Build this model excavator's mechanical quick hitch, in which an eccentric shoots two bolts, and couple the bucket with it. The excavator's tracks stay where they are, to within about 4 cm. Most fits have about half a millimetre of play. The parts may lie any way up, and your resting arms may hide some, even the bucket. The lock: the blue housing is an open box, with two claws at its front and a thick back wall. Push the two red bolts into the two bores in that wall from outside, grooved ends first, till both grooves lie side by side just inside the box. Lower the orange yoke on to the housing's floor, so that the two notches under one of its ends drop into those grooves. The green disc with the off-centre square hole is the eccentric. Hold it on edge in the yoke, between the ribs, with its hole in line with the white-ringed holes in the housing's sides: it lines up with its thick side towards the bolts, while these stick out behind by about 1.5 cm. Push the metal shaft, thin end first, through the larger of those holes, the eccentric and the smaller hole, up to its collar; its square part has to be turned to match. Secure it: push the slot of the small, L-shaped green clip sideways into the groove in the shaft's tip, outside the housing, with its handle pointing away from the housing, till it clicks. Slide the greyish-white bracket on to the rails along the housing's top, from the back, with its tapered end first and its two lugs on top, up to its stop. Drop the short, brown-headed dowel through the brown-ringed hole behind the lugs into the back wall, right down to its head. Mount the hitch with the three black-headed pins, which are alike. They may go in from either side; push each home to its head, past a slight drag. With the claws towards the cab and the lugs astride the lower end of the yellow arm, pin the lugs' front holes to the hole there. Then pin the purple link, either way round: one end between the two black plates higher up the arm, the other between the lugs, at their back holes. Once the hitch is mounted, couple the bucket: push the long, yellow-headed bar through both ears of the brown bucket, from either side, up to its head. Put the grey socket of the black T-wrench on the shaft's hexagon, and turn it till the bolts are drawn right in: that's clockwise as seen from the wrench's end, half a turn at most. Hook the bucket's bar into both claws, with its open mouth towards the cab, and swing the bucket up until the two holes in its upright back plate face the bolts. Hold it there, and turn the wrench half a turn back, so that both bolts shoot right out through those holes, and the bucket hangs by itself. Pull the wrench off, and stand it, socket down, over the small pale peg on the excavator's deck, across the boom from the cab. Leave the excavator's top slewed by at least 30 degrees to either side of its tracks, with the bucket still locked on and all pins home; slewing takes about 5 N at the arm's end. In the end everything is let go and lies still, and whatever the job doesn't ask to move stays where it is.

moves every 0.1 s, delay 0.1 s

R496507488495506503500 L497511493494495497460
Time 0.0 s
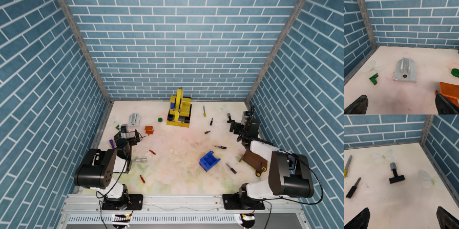C550 R611682388520552583598495479093 L434686377484518597599502516092

R492514476490513506500 L495521487487490495460
R485517465487518508500 L496525481483486493460
R481516459487521509500 L496524477482483492477
R488513463489519507500 L494521480485484493486
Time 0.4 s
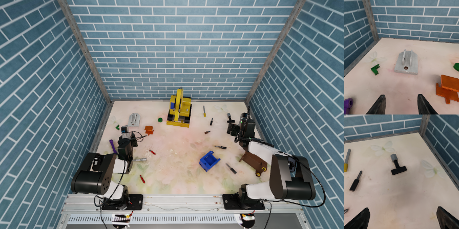C550 R606685383523560577596498473093 L435690374479528594598499522038

R488514462488520507500 L494519480485483493500
R486513460488521508500 L496516480486482492500
R483509462489520507500 L499511481488483492500
R480502465491520508500 L501509481489483493500
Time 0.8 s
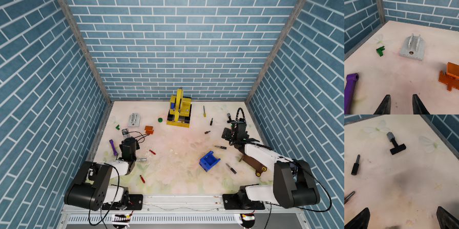C550 R598691373527571565592501460093 L436695368471542586594496534030

R480498466491521507500 L501511480488483493500
R476499465491521508500 L503510479488483493500
R476501463490521508500 L506507479489482493500
R476505461488521507500 L508506478490482494500
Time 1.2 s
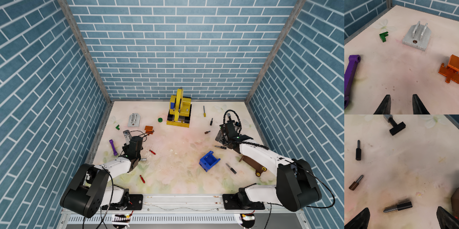C550 R587691364528579554585506448093 L439698364465554577589494545030

R481507464488519505500 L507505479490483495500
R480506464488519505500 L509508479489484495500
R479505464488519505500 L513509479488484495500
R480504467490516505500 L513507481490486496500
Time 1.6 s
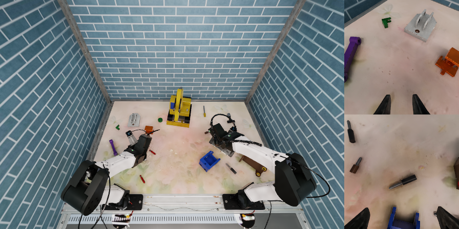C550 R578693355527587542577506436093 L446699360462563567583491556030

R478505466489516506500 L517506480489485496500
R478507463487517506500 L521506478488484496500
R482505469488515504500 L518504481490486498500
R487503475490511503500 L520505480489486497500
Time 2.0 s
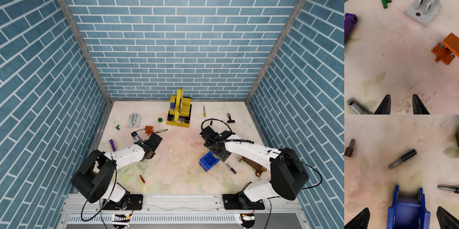C550 R568695348524592531568506427093 L456701357461572557576490564030

R494501480493509501500 L522507477487486497500
R495500484494506500500 L526508478487487496500
R498499488495504499500 L525507479488488497500
R501499491496503498500 L517506479488489498500
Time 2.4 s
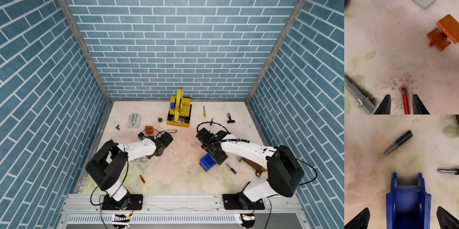C550 R564697344522594525562506422093 L467703355461579547569491572030

R503498492497502497500 L513504480489490499500
R504497493497501497500 L510503482490492500500
R504497493497501496500 L507502483491494501500
R505497493497500496500 L504502485492495502500
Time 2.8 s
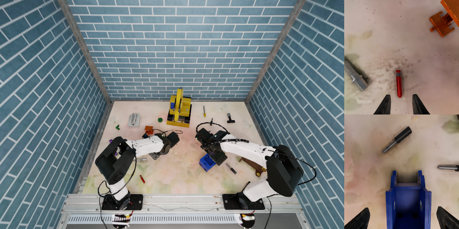C550 R564697343522595524561505421093 L474705352463584539563492577030

R504498494497500497500 L502501487493496503500
R504499496498500497500 L501501489494497503500
R503499498 L501500491495498504500
L502500492495498504500
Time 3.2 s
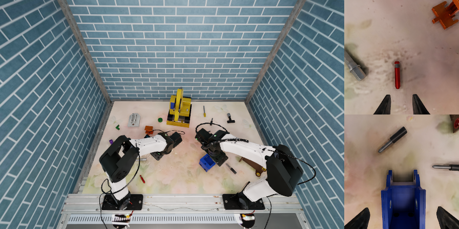C550 R564696341524595521561502421093 L477705351463586535560494579030

L501499492495499504500
L498499492495499504500
L494498491496499505500
L493498492496499505500
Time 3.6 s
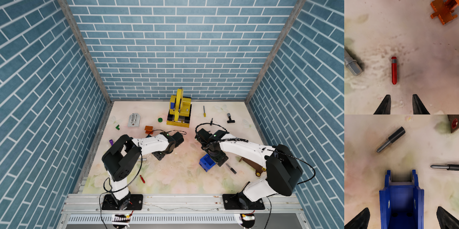C550 R565696341525595520561501421093 L480706351464587534560494580030

L493498492496499505500
L493498492496500505500
L494499493496500505500
L494499494497500504500
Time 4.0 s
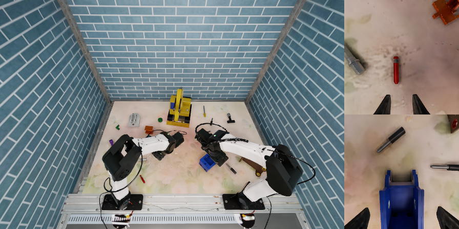C550 R565696341525595520561501421093 L479705350463587532559496580030

L496499497498500502500
L497499499
hold
hold
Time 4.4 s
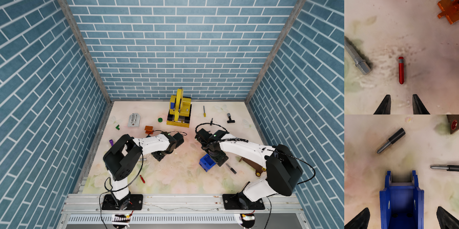C550 R565696341525595521561501421093 L478705349460587530559499580030

hold
R500505503501500501500 L498504503
R500510506 L497509506502500499500
R502516506501501501500 L496515507
R505520504 L494518506
